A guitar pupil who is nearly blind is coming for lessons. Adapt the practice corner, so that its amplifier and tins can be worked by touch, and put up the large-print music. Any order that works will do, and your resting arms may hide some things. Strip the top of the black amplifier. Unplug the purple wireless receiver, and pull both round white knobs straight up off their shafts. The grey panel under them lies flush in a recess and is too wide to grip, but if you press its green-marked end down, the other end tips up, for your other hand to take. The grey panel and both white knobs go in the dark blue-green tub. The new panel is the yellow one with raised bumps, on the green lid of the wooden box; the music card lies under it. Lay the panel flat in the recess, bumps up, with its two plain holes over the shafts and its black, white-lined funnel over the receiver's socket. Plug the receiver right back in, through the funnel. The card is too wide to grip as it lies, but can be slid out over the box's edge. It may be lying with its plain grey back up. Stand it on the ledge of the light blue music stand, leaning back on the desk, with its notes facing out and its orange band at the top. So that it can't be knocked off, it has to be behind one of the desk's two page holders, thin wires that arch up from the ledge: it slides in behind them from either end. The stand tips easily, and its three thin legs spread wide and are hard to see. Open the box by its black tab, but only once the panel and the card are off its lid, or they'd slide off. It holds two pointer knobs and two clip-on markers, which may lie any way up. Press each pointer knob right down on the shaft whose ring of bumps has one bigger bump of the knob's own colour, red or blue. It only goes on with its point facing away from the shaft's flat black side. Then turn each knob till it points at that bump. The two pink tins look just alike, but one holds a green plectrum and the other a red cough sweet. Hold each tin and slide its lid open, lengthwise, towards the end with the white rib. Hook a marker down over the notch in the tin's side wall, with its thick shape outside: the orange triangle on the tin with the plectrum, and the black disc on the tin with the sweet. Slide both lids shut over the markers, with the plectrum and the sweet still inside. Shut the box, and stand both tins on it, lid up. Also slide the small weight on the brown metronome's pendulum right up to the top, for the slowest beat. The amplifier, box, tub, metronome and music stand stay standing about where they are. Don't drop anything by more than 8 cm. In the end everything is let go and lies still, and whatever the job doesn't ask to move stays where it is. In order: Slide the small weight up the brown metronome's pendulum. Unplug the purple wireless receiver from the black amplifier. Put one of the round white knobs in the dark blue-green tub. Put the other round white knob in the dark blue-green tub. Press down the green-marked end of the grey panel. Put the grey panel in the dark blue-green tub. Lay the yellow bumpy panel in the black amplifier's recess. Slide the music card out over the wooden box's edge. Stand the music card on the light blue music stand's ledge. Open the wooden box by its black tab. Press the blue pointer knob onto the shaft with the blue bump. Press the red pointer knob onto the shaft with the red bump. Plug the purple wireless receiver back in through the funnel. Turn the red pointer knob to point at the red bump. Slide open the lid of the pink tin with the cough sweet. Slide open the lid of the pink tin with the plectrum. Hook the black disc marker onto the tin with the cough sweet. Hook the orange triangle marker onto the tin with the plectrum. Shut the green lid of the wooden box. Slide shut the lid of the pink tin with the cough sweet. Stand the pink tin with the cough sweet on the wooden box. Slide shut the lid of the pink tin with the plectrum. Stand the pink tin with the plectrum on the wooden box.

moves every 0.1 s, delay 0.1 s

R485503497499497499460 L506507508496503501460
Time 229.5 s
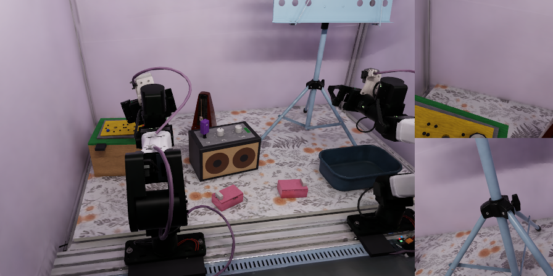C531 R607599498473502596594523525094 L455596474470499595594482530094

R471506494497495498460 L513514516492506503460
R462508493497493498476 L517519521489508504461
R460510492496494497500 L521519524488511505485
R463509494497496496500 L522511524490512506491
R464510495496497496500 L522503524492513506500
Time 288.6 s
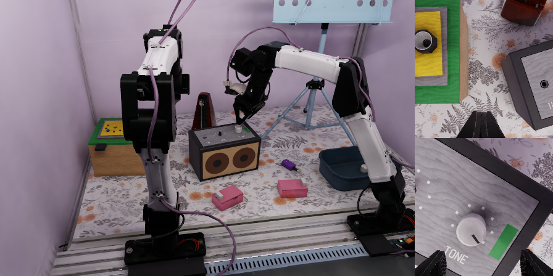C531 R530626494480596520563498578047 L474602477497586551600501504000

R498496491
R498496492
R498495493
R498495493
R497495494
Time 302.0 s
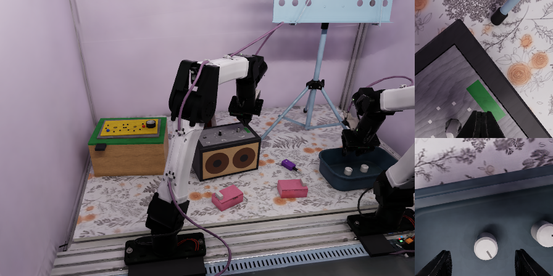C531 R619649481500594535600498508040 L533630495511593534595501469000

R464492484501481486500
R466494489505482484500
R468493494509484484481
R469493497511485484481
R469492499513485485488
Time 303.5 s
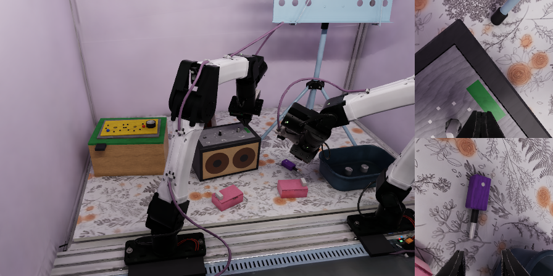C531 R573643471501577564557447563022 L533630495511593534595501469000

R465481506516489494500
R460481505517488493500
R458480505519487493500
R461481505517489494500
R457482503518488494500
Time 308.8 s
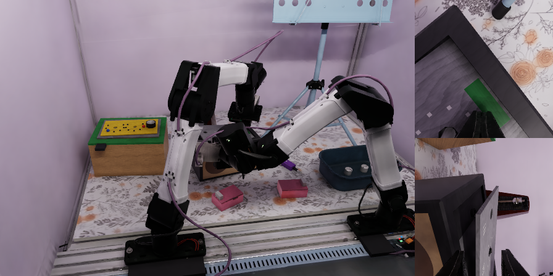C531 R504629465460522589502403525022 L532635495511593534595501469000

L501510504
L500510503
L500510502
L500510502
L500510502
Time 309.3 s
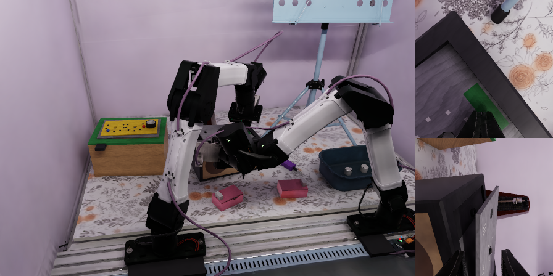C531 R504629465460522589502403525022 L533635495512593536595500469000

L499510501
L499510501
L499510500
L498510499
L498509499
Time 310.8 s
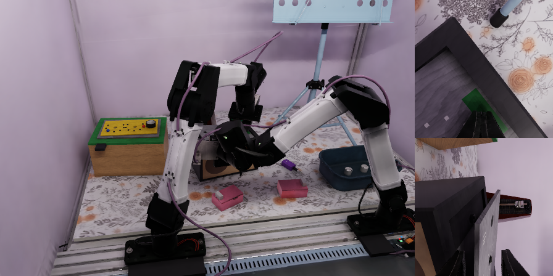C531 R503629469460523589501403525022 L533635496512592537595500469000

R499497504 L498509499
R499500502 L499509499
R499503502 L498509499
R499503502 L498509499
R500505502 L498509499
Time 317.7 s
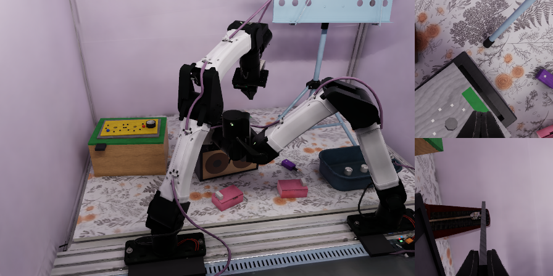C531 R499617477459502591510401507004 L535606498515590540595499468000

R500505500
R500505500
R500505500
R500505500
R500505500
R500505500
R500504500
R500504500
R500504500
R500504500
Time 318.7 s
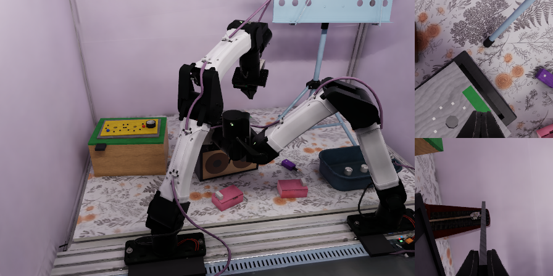C531 R499617477459502591510401507004 L535605497515590540595499468000

R500504500
R500503500
hold
hold
hold
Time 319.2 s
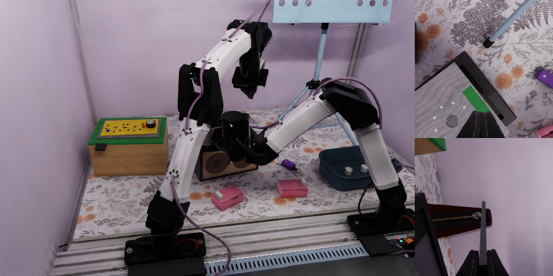C531 R499618478459503591510401508004 L535605497515590540595498468000

hold
R515499504498500495497 L491503500499494499540
R529497508496501489497 L483505501498488499540
R539494510495501486497 L478506500497484498540
R545481511495502488497 L474504502498481497518
R546476508494502491497 L471502503499480497513
R547483505492501489497 L471501503499480497505
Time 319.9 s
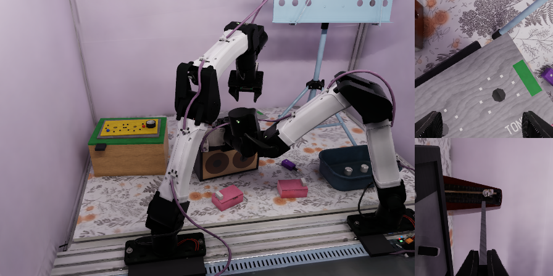C531 R510620481462513591493401511004 L530608497511592537598497480053

R534493502493500492497 L480500503500485498500
R535499502492501492497 L480502503500484498500
R538503500490501492497 L479505502499483498500
R546504500489501491497 L474506501499481498500
R537497500491502495497 L478502503500484498500
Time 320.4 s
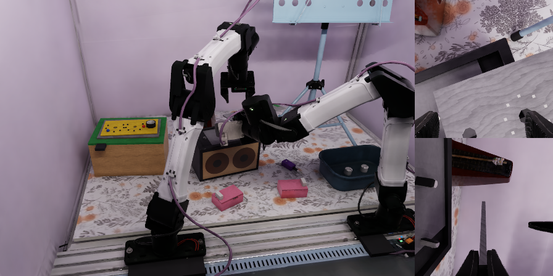C531 R524619483465526590480404520004 L523609497506593536600494498056

R538496498491502497497 L478501503501484498500
R539501496490502496497 L478501503501483498500
R547506496488502494497 L474504502500481498500
R538502498491502496497 L478503502500485499500
R538501496490502498497 L478503502500484499500
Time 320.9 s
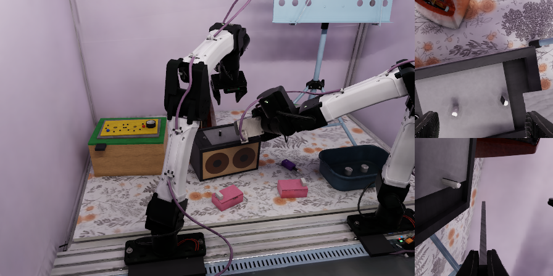C531 R539619483470538588472409530004 L515610497502594535598492516056

R539505494489502498497 L478504501500483499500
R547509492487503497497 L473506500499481499500
R537505494490503498497 L477505500499485499500
R537506493490502499497 L476504500500484499500
R538509491489502499497 L476504499500483499500
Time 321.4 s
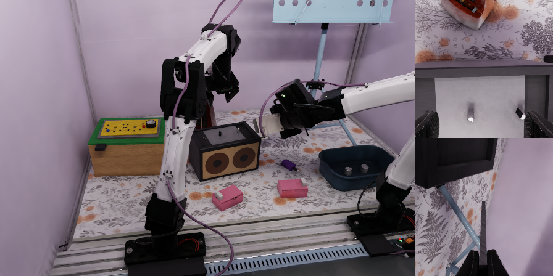C531 R553620482474549584469414540004 L509611498498594534594490533056

R547512491487503499497 L473505498499481499500
R536506492490503500497 L478503500500485500500
R534507491490502501497 L477504500500484500500
R536511489489502501497 L476506498499484500500
R544515488487502500497 L472508497498481500500
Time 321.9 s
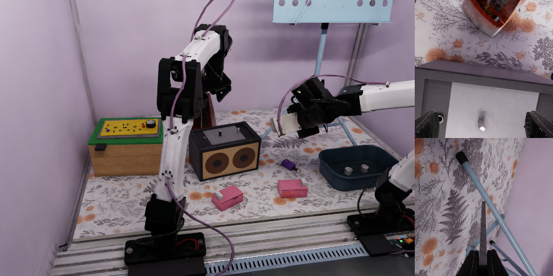C531 R567622481477558578469420551004 L502612499494594532587489548056

R535509490490502501497 L476506497499484500500
R532508488491501501497 L476506497499484501500
R532512487490500501497 L476506495498484501500
R541516486488500501497 L472507496498481500500
R532511489491500500497 L475506495498484501500
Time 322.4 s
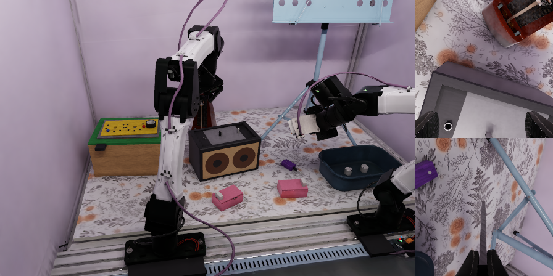C531 R581626479480566572473426561004 L495613500491595530577487563056

R526510487491498501497 L471509494497481501500
R523512486491497501497 L467511493496478501500
R526514486491498501497 L460513493496474500500
R527511487492499501497 L455515493496471500500
R520509486492497502497 L455517493495470500500
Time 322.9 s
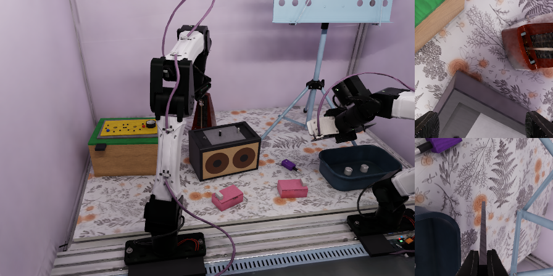C531 R595629477482572567478431569004 L485614501486595528559485579056

R519510487492497502497 L458518492495470501500
R519511487492497502497 L459519493494470501500
R519511486493497502497 L459520494494469501500
R518511486493496502497 L458521495494469501500
R517511486493496503497 L458518496495469501500
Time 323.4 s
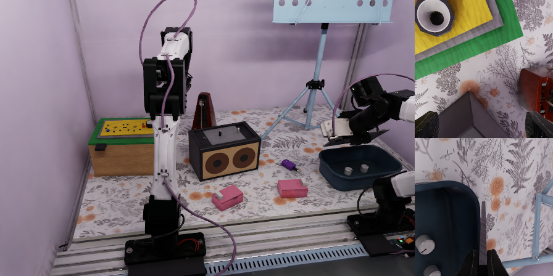C531 R605631474483576562481435574004 L470617500480596521528486595056

R508508489494495503497 L458515496496469501500
R500505491496495502497 L459514496497470501500
R493504492497494502497 L470514494496478502500
R493503493498495502497 L482512493495486502500
R494515494498496502497 L493509493495493502500
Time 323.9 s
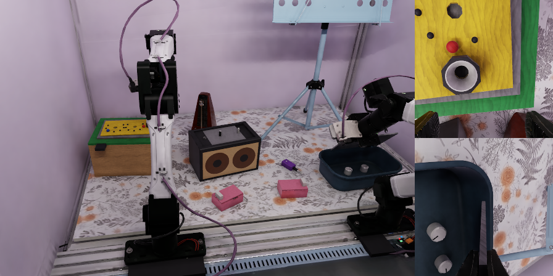C531 R610633473482578560482438576004 L456620501476596513496485599056

R495527495498497501497 L496508494496496502500
R496524497 L496508494496497502500
R496520502 L496509494495497502500
R495512506505498502497 L497508494495498502500
R495515506505498502497 L498508495496499501500
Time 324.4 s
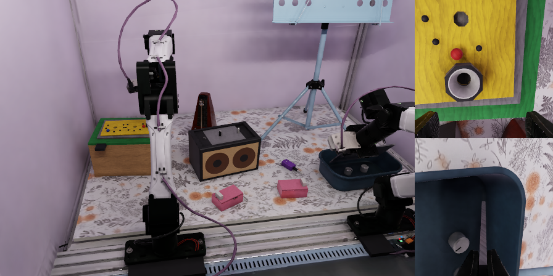C531 R610643470481581555481442579004 L455620500474596512492486599056

R495509505504498502497 L499506497497500501500
R495505507505499502497 L499503498
R495503508505499502497 L500502498
R495506506504499502497 L500502499
R495506504503499502497
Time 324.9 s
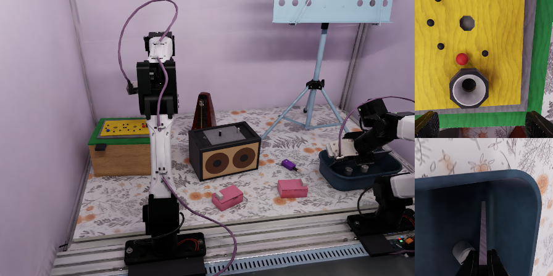C531 R610649470481581556481441578004 L454621500473596509491488599056

R495505504503499502497
R495505504503499502497
R495505504503499502497
R495503504503499502497
R495500504502499502497
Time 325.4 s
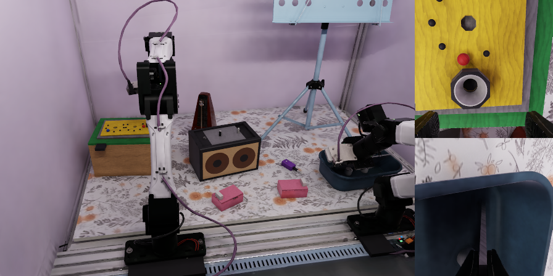C531 R610652470481580557481440578004 L454621500473596509491489599056

R496499503
R496499502
R496499502
R496498502
R496499502
R497499501
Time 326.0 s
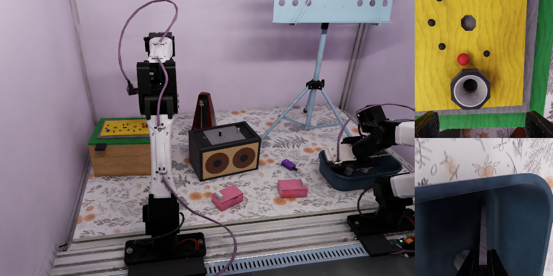C531 R609652471480579557481439577004 L454622500473596508491489599056

R498499501
hold
hold
hold
hold
R500500500500500500532 L498509498497500499500
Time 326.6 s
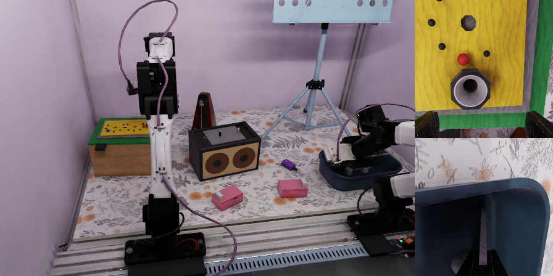C531 R609652471479579558480439576004 L454622500473596508491489599056

R500500499500500500532 L495518496493500498500
R500500499500500500525 L493527495490500498500
L493533493488500497500
L494524494491500497500
L497513494494500498500
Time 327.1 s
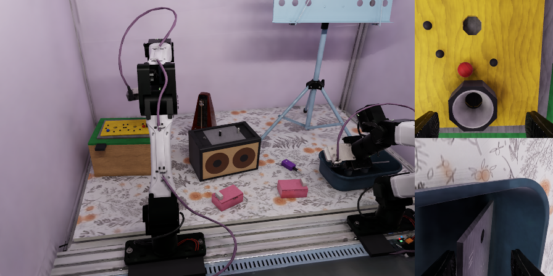C531 R608652472479579558480438576034 L453629499474596500490497600056

R502494494 L500504496497501498500
R504487490 L501501497
R506481485 L501501498
R506476483 L501500498
R498469486499502504526
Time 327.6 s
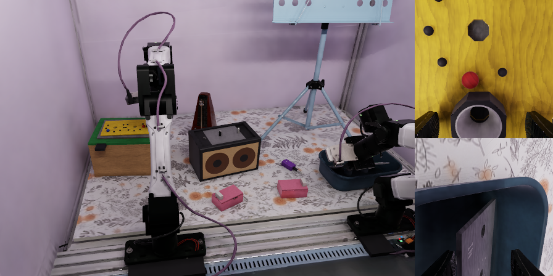C531 R609649469478578559481437575034 L452631498474597497491501600056

R491469488498504507526
R480470492498506513516
R472470497498508517500
R469470503497511521500
R468468508497514523500
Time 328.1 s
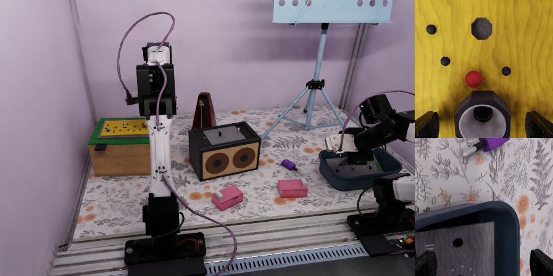C531 R601640465468575558489436576060 L452631498476597496491502600056

R466466513497515524500
R464464516498515525500
R463462518498515526500
R463460520498514527500
R462458520497513528500
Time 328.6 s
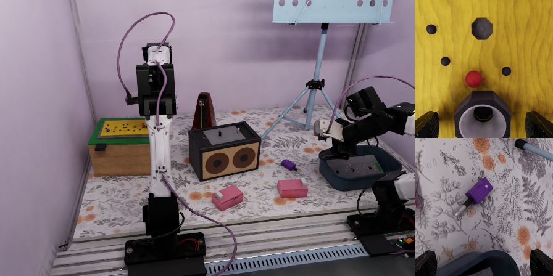C531 R587633466455570556513444582060 L452631498476597496491502600056

R460457520496512528500
R458456519495510529500
R457456517494508529500
R457455516493506529500
R457454515492505529500
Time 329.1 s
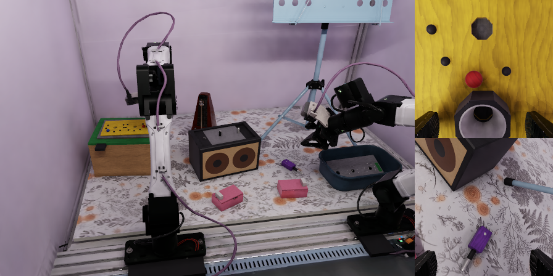C531 R574625470443562554536460584060 L452631498476597496491502600056

R467460512495503523500
R470462511496502521500
R473465510496502519500
R472463509496501519500
R477467509498501516500
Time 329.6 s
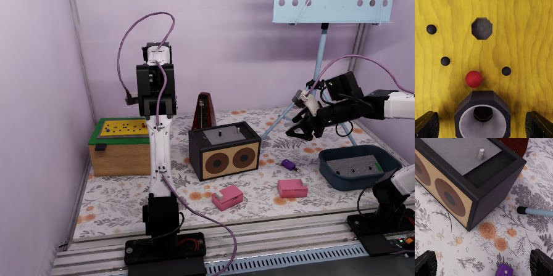C531 R563619472433556549546480586060 L452631498476597496491502600056

R480469508499501514500
R483471507499500512500
R483471507499500512500
R484472507500500511500
R486473507500500510500
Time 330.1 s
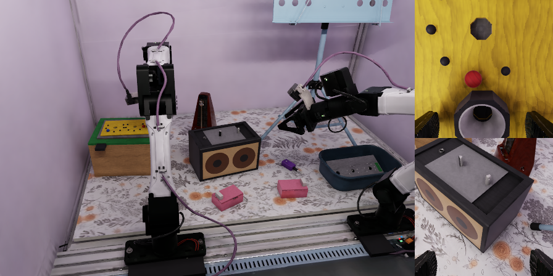C531 R557615473427551546549491587060 L452631498476597497491501600056

R486474507501500510500
R486473507501500510500
R487475506502500509500
R490476506503500507500
R492477506504500506500
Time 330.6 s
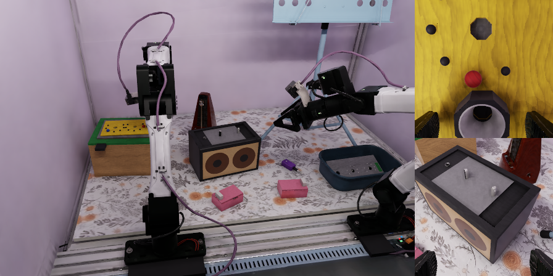C531 R554614474424549544549498587060 L452631498476597497491501600056

R494478506504500505500
R495479506504500504500
R495479506504500504500
R495480506504500504500
R496483505504500503500
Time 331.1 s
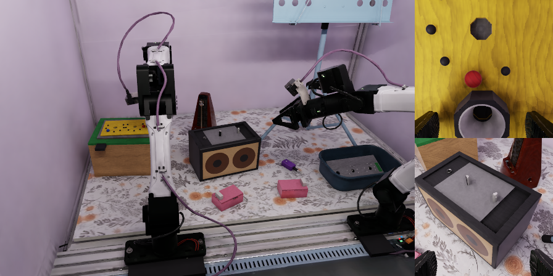C531 R553611474423547544549499587060 L452631498476597497491501600056

R498490503503500502500
R500496502
R500500501
hold
hold
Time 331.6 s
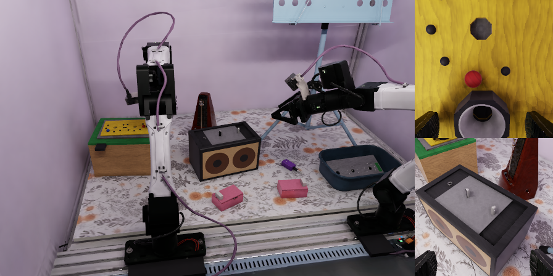C531 R552608475422543545549498587060 L452631498476597497491501600056

hold
hold
L500500500501500500466
L500500500501500500466
L500500500501500500478
